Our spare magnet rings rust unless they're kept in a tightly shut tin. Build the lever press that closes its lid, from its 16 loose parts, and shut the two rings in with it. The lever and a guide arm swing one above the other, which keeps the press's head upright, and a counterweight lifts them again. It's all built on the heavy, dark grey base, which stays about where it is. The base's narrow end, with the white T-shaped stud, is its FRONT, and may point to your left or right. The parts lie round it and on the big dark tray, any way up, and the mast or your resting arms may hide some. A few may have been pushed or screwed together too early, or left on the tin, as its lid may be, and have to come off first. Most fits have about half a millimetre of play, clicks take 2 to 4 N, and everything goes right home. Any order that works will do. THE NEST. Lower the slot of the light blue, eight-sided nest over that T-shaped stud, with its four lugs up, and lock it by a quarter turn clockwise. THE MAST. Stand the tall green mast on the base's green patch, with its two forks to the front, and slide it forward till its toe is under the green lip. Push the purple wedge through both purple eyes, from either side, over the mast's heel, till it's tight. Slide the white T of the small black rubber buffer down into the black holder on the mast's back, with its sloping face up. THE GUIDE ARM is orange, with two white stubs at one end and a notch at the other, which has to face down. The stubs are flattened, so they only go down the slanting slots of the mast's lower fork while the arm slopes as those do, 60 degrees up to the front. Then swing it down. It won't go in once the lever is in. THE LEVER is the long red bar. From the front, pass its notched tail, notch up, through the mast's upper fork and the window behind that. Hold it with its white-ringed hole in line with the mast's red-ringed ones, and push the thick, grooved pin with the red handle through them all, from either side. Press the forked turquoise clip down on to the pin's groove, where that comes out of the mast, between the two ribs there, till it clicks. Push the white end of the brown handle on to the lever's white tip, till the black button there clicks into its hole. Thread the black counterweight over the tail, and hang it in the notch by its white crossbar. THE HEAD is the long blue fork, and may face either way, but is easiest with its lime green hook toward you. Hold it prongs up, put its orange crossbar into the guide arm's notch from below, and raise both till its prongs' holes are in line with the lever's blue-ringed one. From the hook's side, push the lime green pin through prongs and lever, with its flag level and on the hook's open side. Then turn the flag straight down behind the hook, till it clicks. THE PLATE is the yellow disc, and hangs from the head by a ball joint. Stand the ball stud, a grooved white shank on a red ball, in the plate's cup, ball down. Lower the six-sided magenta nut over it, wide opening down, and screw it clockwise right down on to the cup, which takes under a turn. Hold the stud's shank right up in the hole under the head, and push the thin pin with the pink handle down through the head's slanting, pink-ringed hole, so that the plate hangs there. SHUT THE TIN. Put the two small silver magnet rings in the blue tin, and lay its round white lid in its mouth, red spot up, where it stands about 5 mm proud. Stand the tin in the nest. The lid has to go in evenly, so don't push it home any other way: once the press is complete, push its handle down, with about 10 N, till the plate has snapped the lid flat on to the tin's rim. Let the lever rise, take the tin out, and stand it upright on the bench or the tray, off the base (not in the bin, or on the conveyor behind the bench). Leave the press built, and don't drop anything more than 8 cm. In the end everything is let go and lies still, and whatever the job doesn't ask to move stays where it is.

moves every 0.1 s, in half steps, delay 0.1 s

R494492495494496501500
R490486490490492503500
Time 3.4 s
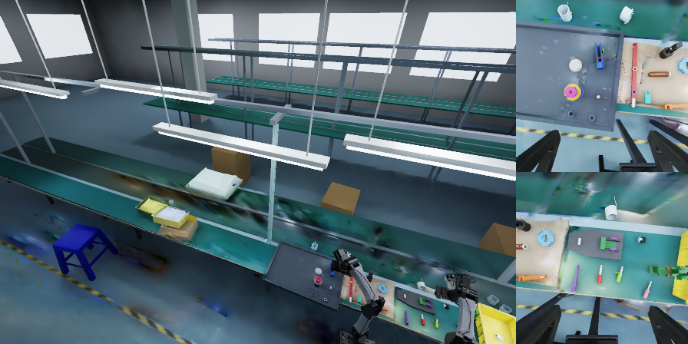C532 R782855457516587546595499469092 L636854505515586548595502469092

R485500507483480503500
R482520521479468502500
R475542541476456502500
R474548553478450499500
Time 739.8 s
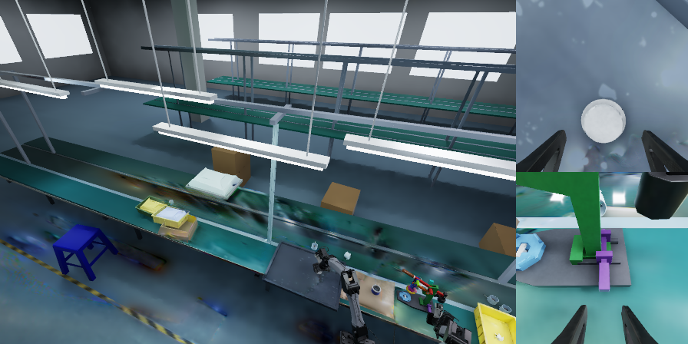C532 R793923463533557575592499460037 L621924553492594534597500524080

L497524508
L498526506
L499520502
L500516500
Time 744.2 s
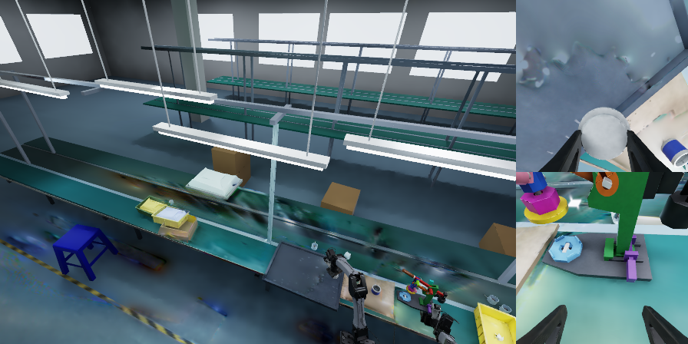C532 R780914460522552582596506471081 L645911532521596516588474540046

R417518501502476531500 L575464429482490474490
R408514504502472534500 L581466418479490472490
R405508504504472535500 L589464414477490471490
R405504507504472538500 L589464409473488470490
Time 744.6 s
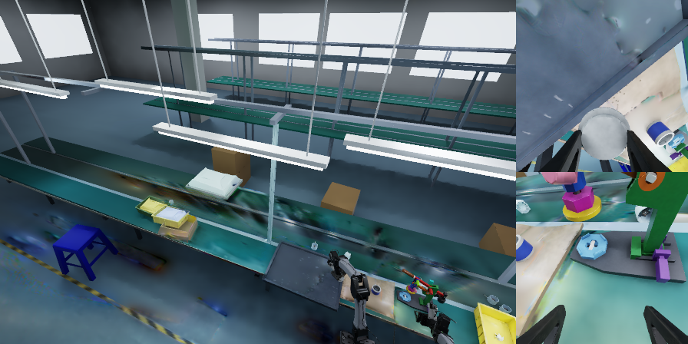C532 R770914462508551586597516482082 L654910524532594510583468545046

R412504505503474537500 L582464416474488471490
R413504503500474540500 L580466415471486471490
R412500505502474541500 L581466411468486469490
R423500503500478537500 L572466419472488474490
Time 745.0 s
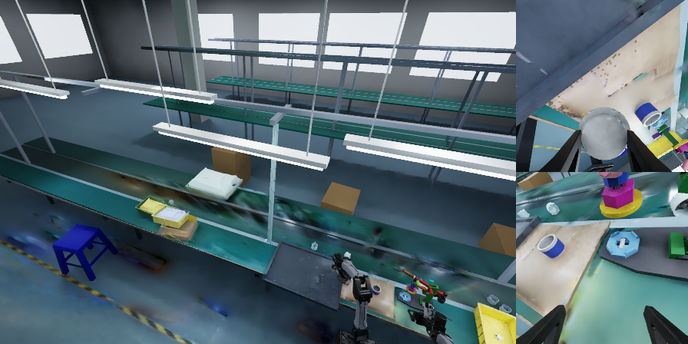C532 R759913464490549587595530494082 L664909515543590501576463553046

R421496506500476540500 L575464416469486472490
R418492507501476543500 L578464411465486469490
R434492506501480536500 L564466420469488475490
R432482507501478538500 L564464420466486472490
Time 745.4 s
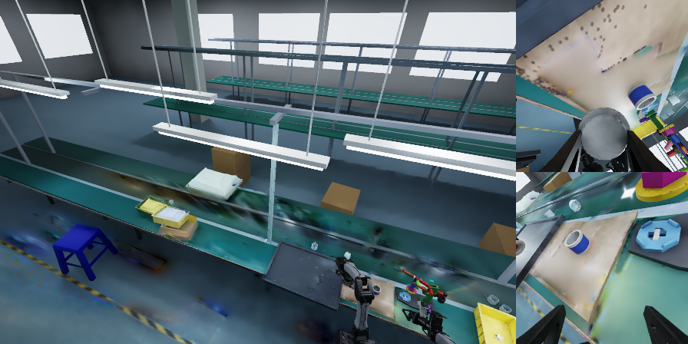C532 R748913465473547584589546503082 L673908507554584492569462562046

R428476509501478543500 L566462417461484471490
R416470513499474549500 L571460411455480470490
R417464515498472550500 L574458410452480467490
R425456521496474552500 L569456417451478469490
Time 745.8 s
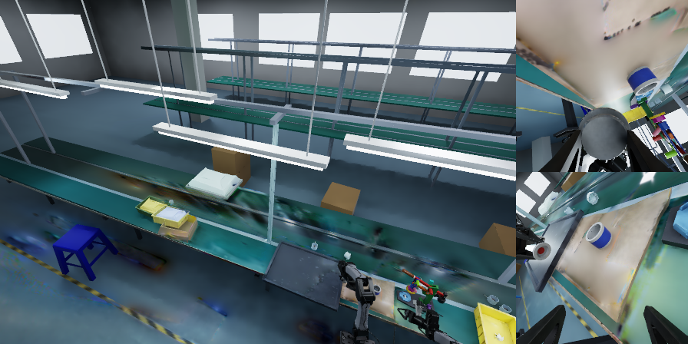C532 R738913466457543579578562509082 L681908499565574483559464572046

R428446527496474552500 L564456423451476469490
R432436532499476552500 L558458431450474470490
R435438531496474552500 L555458436449474472490
R439442529492474551500 L548458446447472474490
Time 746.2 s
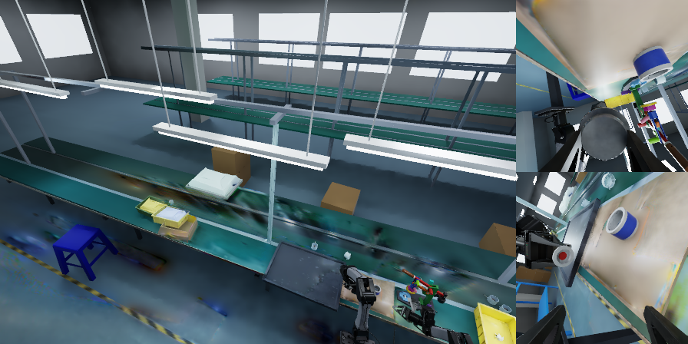C532 R728910468440536571560579510082 L688906491576561477547473584046

R440444530490474550500 L542460454447472474490
R443446530489472549500 L533464465449470475490
R447452528487470548500 L527470473448468476490
R453456530484470548500 L519476481448468479490
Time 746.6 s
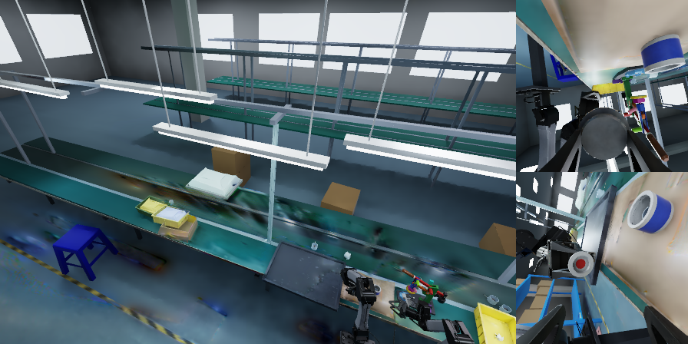C532 R721906473427527562539592507082 L693904488585547477533485593046

R454460528483468547500 L513482492451468482490
R457464528482468541500 L504488501455470484490
R458468526481466539500 L498494503455470487490
R459474525482468534500 L498494499464478488490
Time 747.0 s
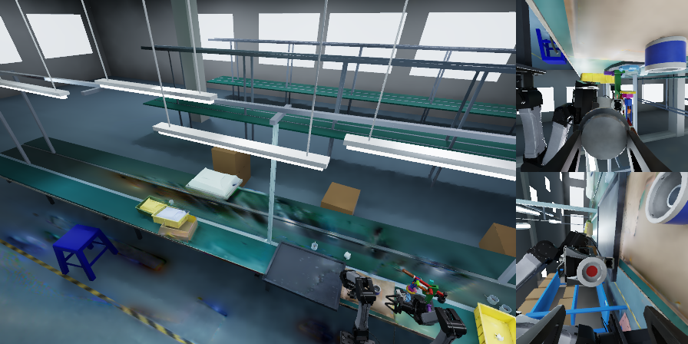C532 R716904480416517552519598499082 L694903489591538481520500598046

R460484520483468530500 L503492490473484493490
R468488509487474520500 L507490488480490493490
R470488503491478516500 L506490485484494495490
R473488500494482511500 L506486485486494495490
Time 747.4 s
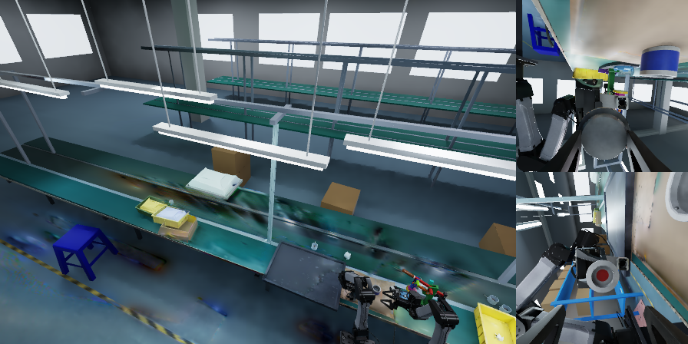C532 R711902484410509542506599491082 L693904490592535484514507599046

R473496500494484511500 L506486485486496495490
R476500499494484508500 L505488486488496496490
R476500499495486506500 L504486491494498498490
R476498499496488505500 L503488490
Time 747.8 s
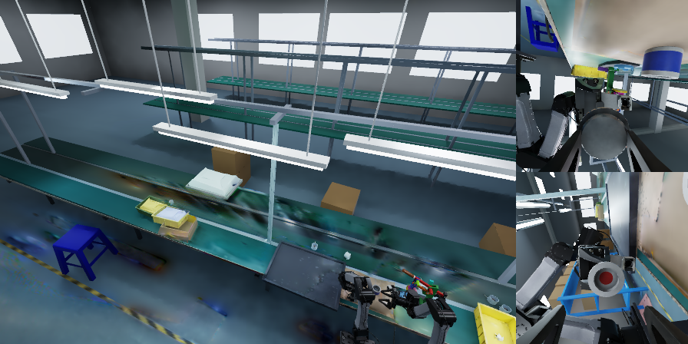C532 R708902485408507538503599488082 L694904489593532485512511599046

R476500499496488505500 L502488491
R481504499496490505500 L502490494
R488504499498492503500 L501494496
R492502497500494503500 L501498496
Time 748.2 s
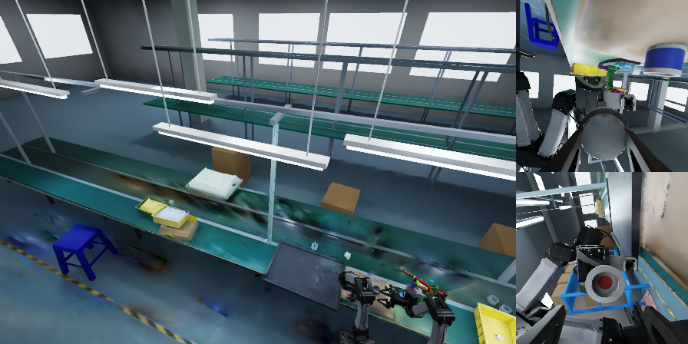C532 R706902486407506535502599487082 L694903488594532485512512599046

R492500497500494503500
R492502497500494503500
R492504497499494502500
R492504497499494502500
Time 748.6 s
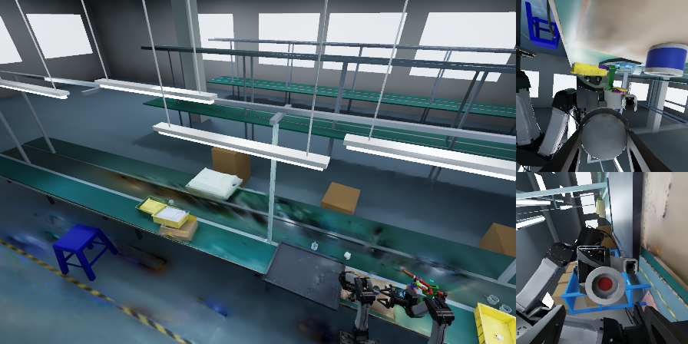C532 R706902486406506535501599487082 L694902488594532485512513598046

R495500496
hold
hold
hold
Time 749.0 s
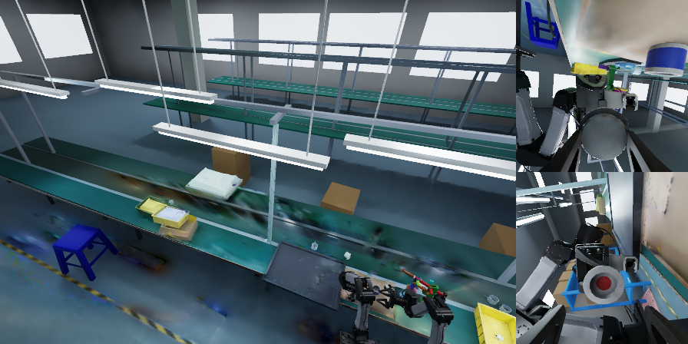C532 R705902485406505533501599487082 L694902488594532485512513598046

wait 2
R495500504
R491500506
R488500506
R488500509
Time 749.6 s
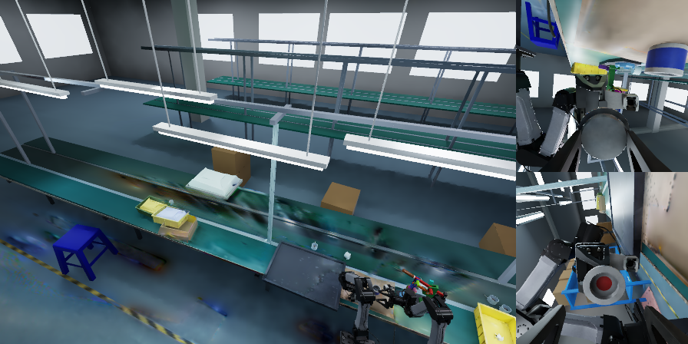C532 R704902485405505531501599487082 L694902488594532485512513598046

R488502509
R489502512
R490502513
R491502516500506500500
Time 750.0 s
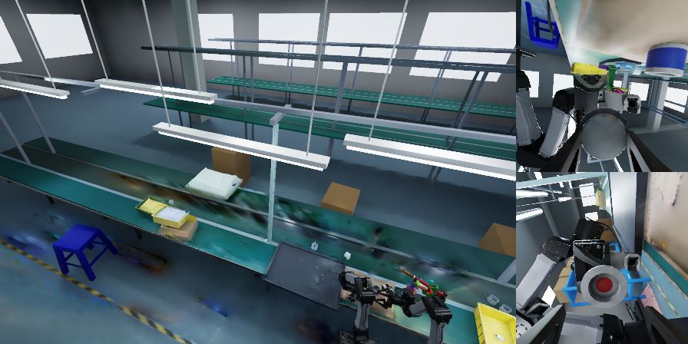C532 R701902485404504529501599487082 L694902488594532485512513598046

R491502518500508500500
R491502518500508500500
R490500517500508500500
R490500517501508498500
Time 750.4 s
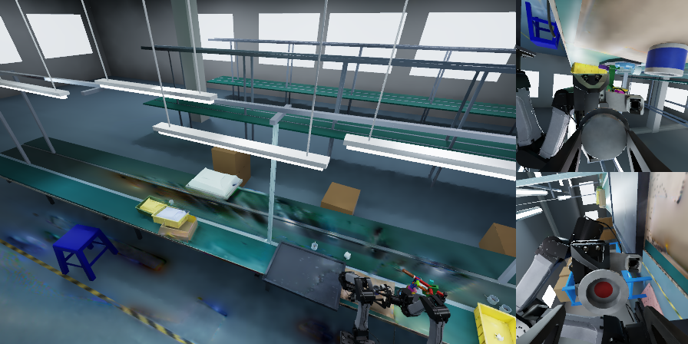C532 R699902485404504528500599487082 L694902488594532485512513598046

R490500517501510498500
R491502518501510498500
R491504518500510500500
R491504518500508500500
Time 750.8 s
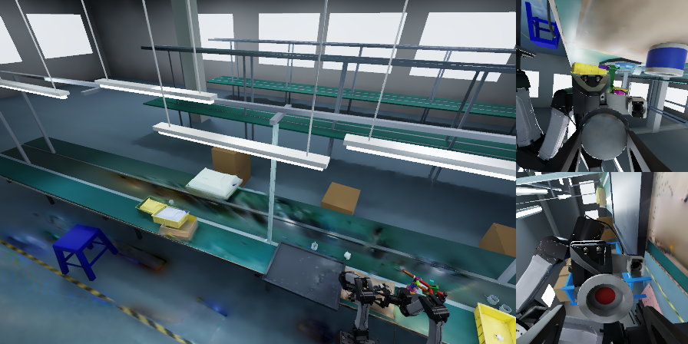C532 R696902486404504527500599487082 L694902488594532485512513598046

R495502516500508500500
R501500516500508500500
R504498515501510498500
R505500514501510498500
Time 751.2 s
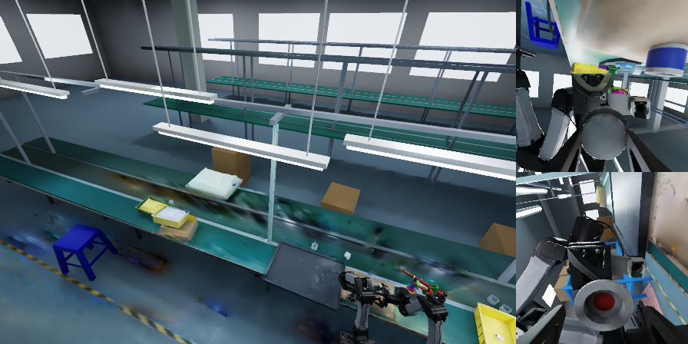C532 R695902486404504527500599487082 L694902488594532485512513598046

R505502514501510498500
R503500512501508498500
R503500510501506498500
R502500507
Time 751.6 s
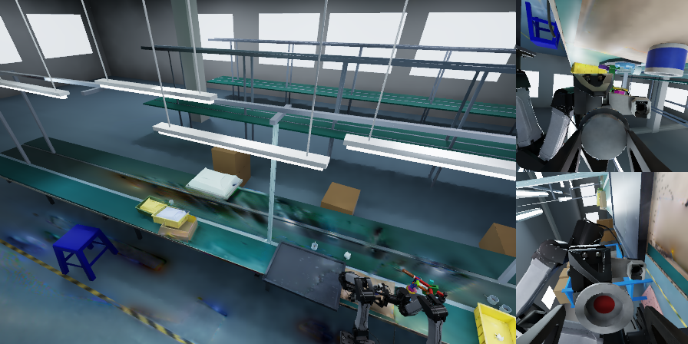C532 R695902487404504529500599487082 L694902488594532485512513598046

R502500504
hold
hold
hold
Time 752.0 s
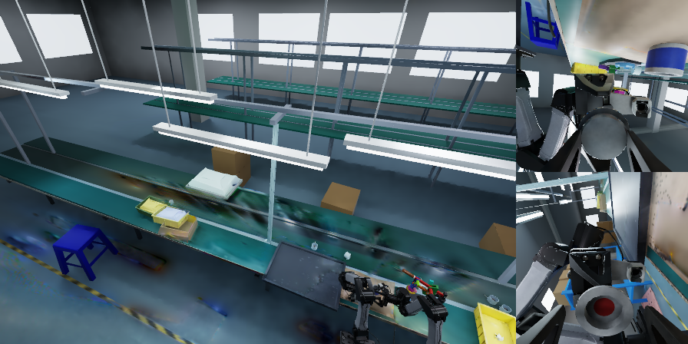C532 R695902488405504531500599487082 L694902488594532485512513598046

hold
R500500500500500500460
R501500498497500500460
R501500498497500500460
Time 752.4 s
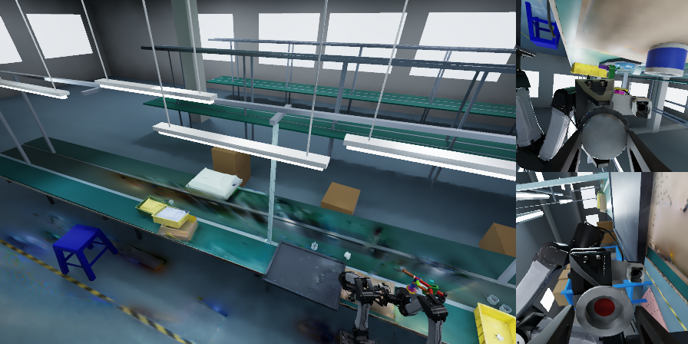C532 R695902488405504531500599488059 L694902488594532485511513598046

R501500498497500500460
R501500498497500500460
R501500498497500500460
hold
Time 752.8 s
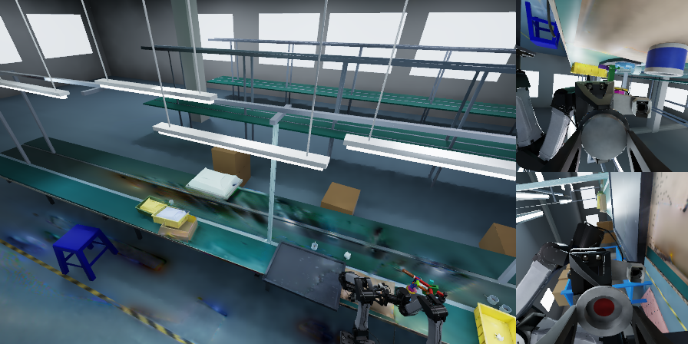C532 R695902488405504531500599488055 L694902488594532485511513598046

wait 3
L500502500500500500534
L500502500500500500534
L500502500500500500529
hold
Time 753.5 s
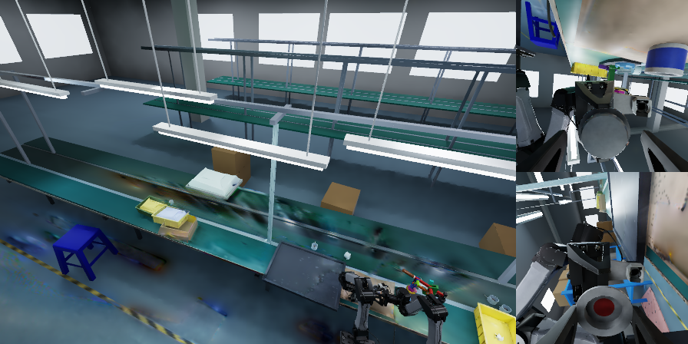C532 R695902488405504531500599486055 L694902488594532485511513598078

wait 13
L497500500
L493498500497500500500
L488496499
L486494499
L482492501
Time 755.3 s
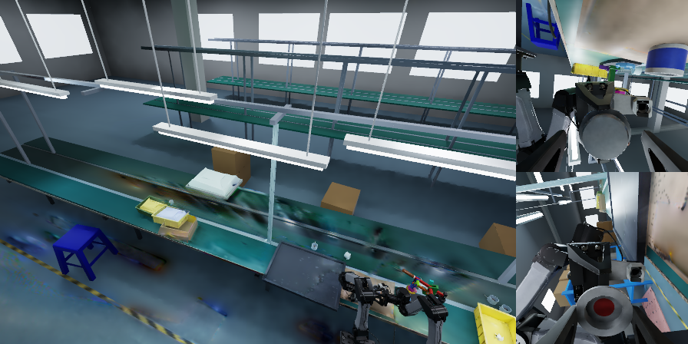C532 R695902488405504531500599486055 L694903488593532485512512599078

L480490503
L479490505
L479490505493502500500
L475490504493502500500
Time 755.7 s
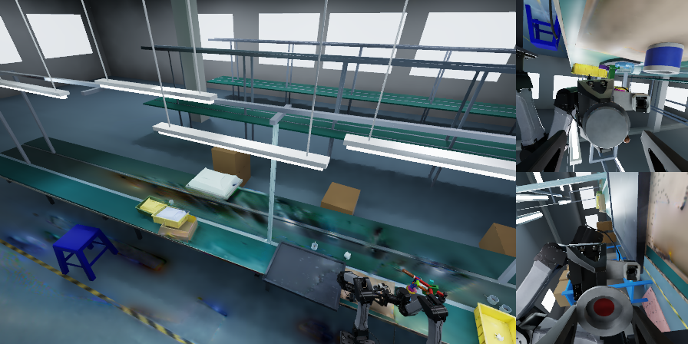C532 R695902488405505531500599486055 L691902488593532485511511599078

L473488503490502500500
L469488505493502500500
L467490508496502499500
R505492496498500499490 L464490491509502502500
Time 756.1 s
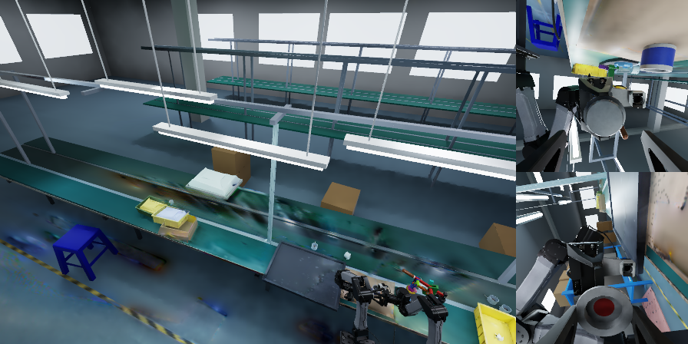C532 R695902488405504531500599486055 L687901489593533486511511599078

R510484490494502498490 L466490472522504501500
R516476485492504497490 L473490470533506502500
R522480484488508493490 L480490470542506504500
R529488484486512489490 L485492487550508507511
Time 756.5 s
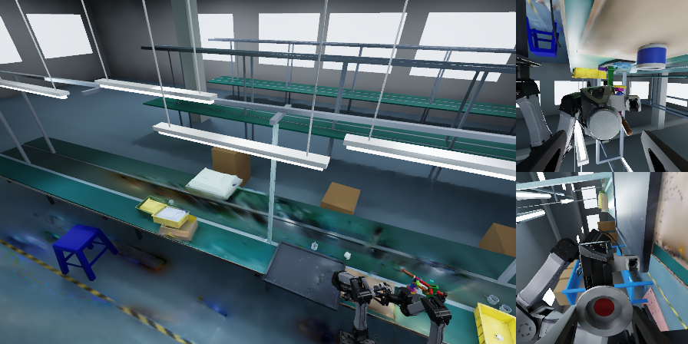C532 R696896486405503532500599489055 L682900487593535489511500599078

R532494484486516485490 L486500499554508508511
R533506489488520479490 L486504512557508507506
R534520495489522474490 L487508518557508507500
R532538507488524469490 L489506524558508508500
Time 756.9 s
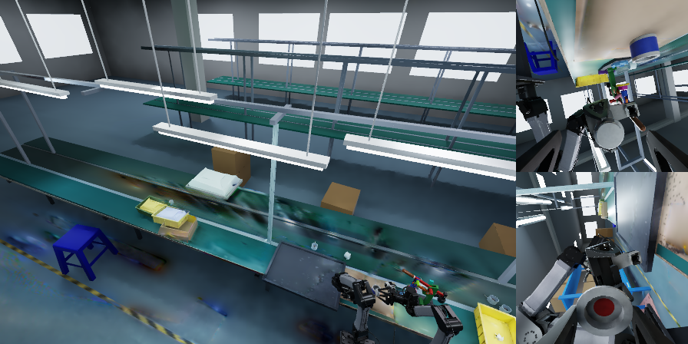C532 R700889483408508538504599491055 L681900485592539495515478596089

R533552512489524464490 L489506529560508510500
R530562520489522457490 L491504533563510509500
R528560526492518454490 L493504532563510509500
R527552537495514449490 L494502535563510509500
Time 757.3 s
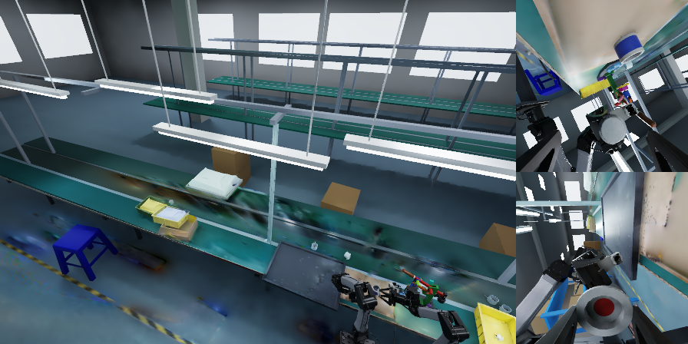C532 R704893484415522549518598488055 L680901488590543502520454587089

R526546542499510444490 L494498538563512509500
R527546545498506442490 L496494542563512509500
R522554541495502439490 L497494545563512509500
R519562539492496440490 L500492544564514510500
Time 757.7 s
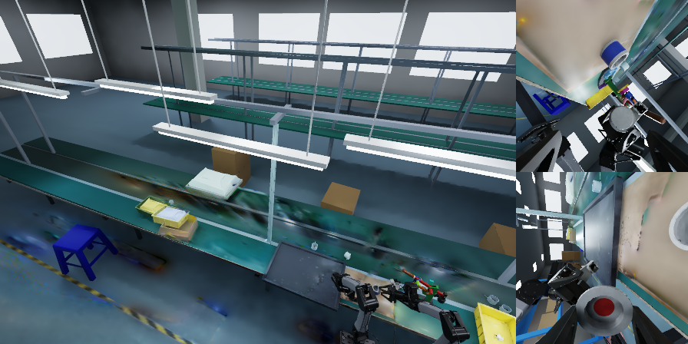C532 R709895492426539556540591490055 L679901493588546510526435572089

R518574536488492436490 L501490546566514509500
R521576533485490437490 L504488545566516509500
R520572527484486438490 L506486546566516509500
R519568524484482438490 L507482548568516508500
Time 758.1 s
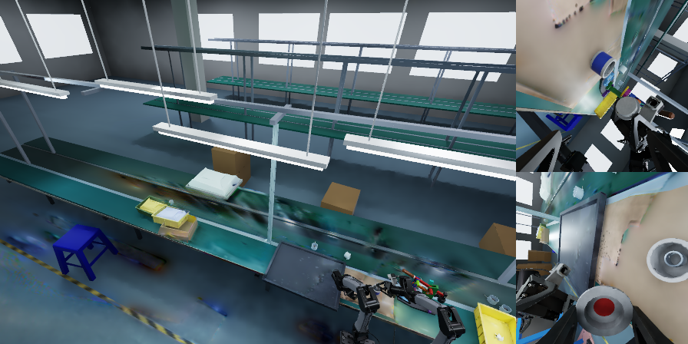C532 R711899500439556556563577492055 L679902498587547517532421552089

R519568521481480439490 L509480549568518508500
R518566516480478440490 L510478547570518507500
R519566511480476440490 L512476548570520507500
R521562505477474441490 L514476548570520507500
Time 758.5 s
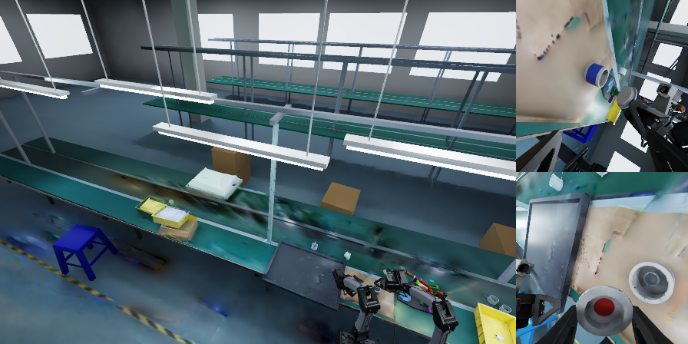C532 R713903507452572551582557496055 L679901503586546522539413530089

R522560501474474441490 L514472548571520505500
R521556498473472443490 L518472546571522505500
R523556492473472443490 L518470546572522503500
R522554487472472447490 L520470544572524503500
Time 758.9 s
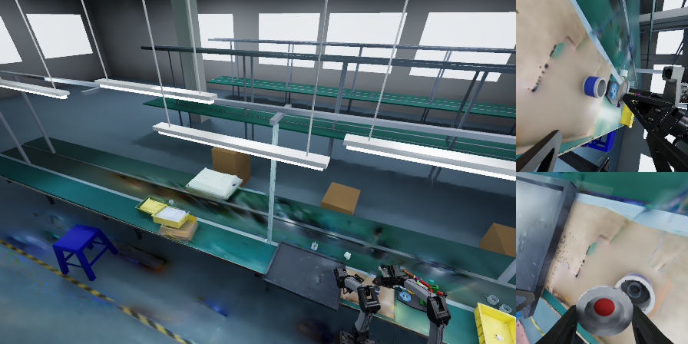C532 R714906512467583544593535504055 L680901508585545527545411504089

R524552481471472449490 L521474543572524503500
R524548478473474453490 L525476541572524503500
R523544475473476455490 L526482539569524504500
R522544474474478461490 L527486537569526504500
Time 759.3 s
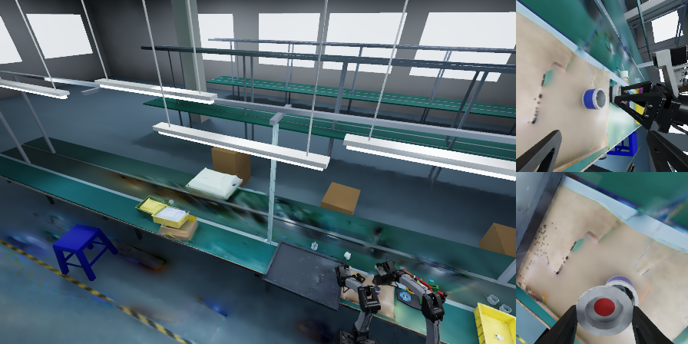C532 R716907514480591538598516513055 L683899513586540531548416476089

R521544475475480464490 L527488537568526503500
R520552473475482469490 L527494535568526503500
R517556470476484472490 L527496530568526503500
R514552471477488478490 L530498527569526504500
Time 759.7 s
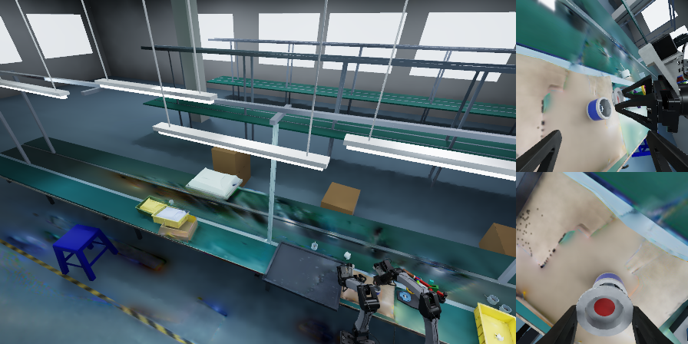C532 R718909513490594534598504521055 L686899516588535533548427452089

R509546474479492485490 L532500524569528504500
R507540478481494489490 L533504519572528503500
R505536479483496490490 L534508518572528503500
R505536479483496490490 L534516511570528502500
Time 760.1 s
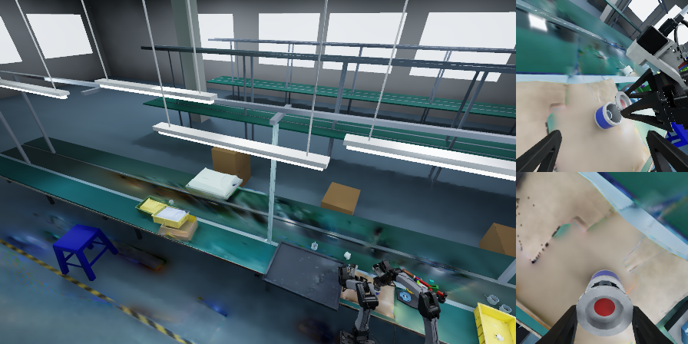C532 R719910513492595532597500523055 L689902519590530532544443431089

R505536479483496490490 L535520506570528502500
R504530481483496493490 L533522499566526502500
R505518484486498495490 L531522495563524502500
R503504490492498497490 L529520491559522501500
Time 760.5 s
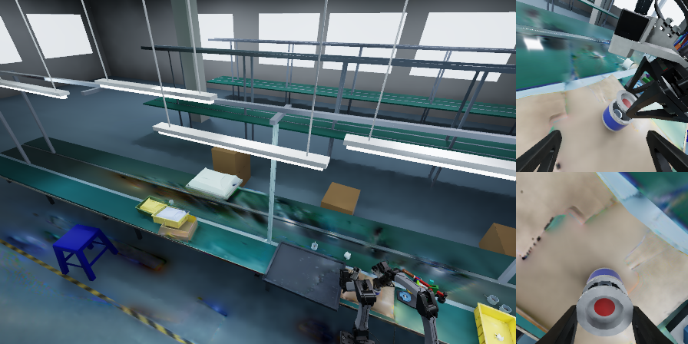C532 R719915511495596527597498525055 L694908518592526529538462416089

R502498494 L528520489556522502500
L526520485549520501500
L525518483546518499500
L521518481541516498500
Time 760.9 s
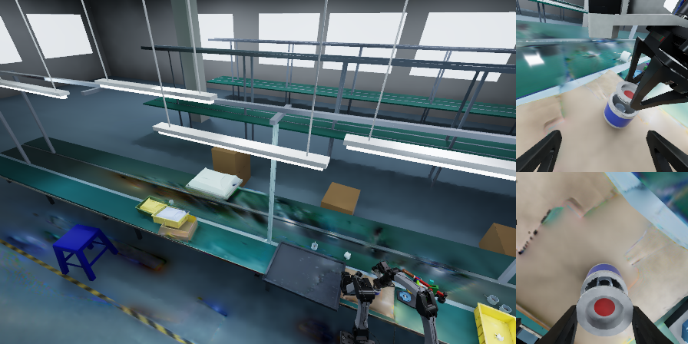C532 R719915510496597524597498525055 L697914515593523527532478408089

L520516480538516499500
L519512481536514499500
L519508481533514499500
L517502487527512497500
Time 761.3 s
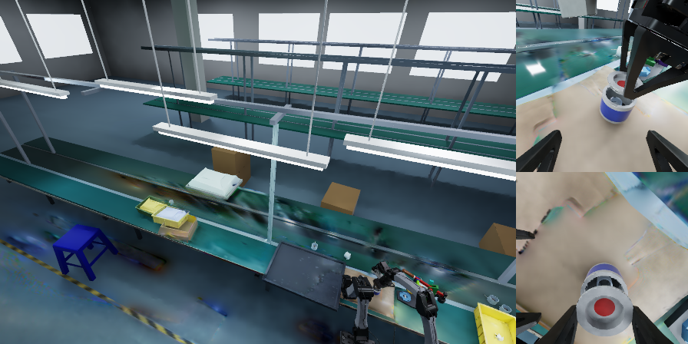C532 R719915510496597524597498525055 L699918512594521526529487405089

L514504488524510498500
L514504488521510498500
L512504487518510499500
L514502488518510499500
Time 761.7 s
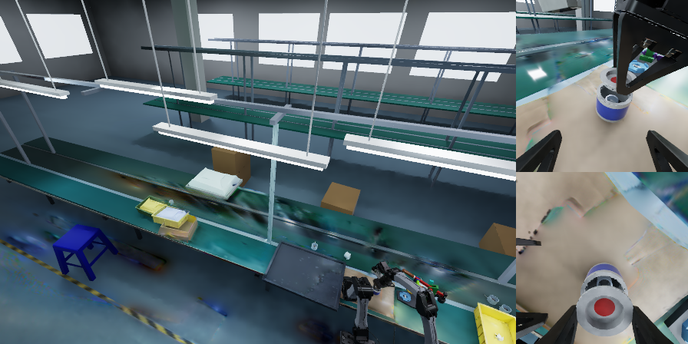C532 R719915510496597524597498525055 L700920510595520525527492404089

L514504488517508497500
L515506483517508497500
L513508482514508498500
L510502490514506498500
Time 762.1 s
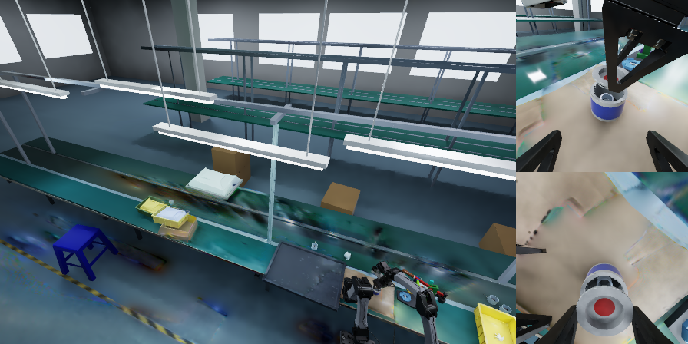C532 R719915510496597524597498525055 L701921508595520524525495403089

L508498496512506497500
L507498500511506498500
L508500499510506497500
L508498499510506497500
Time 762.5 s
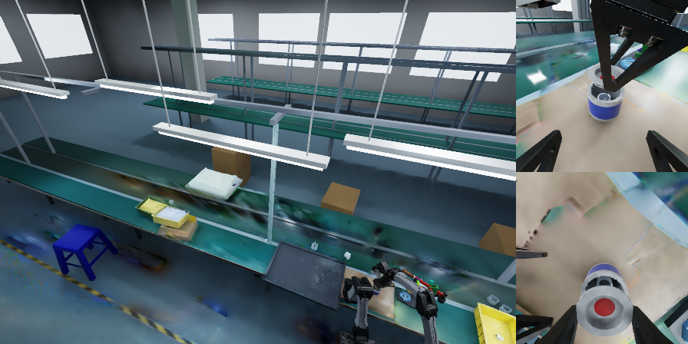C532 R719915510496597524597498525055 L701921507595519524525496403089

L508498499510506497500
L506496499508504499500
L504494501507504498500
L502494501506502499500
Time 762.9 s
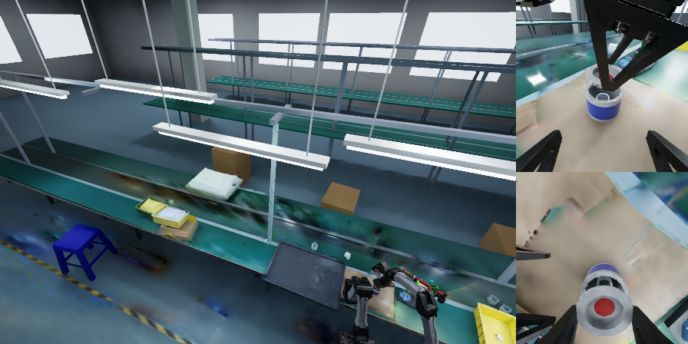C532 R719915510496597524597498525055 L702921507596519523524498403089

hold
hold
hold
hold
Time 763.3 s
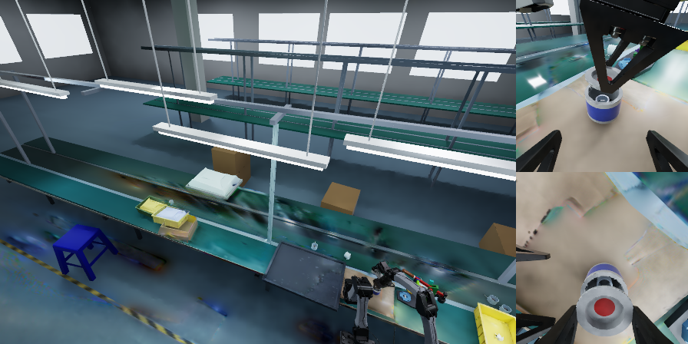C532 R719915510496597524597498525055 L702921507596518523523500403089

R499502502
R499504502
R499506502
R500508500498502499490
R498510499
R500510500
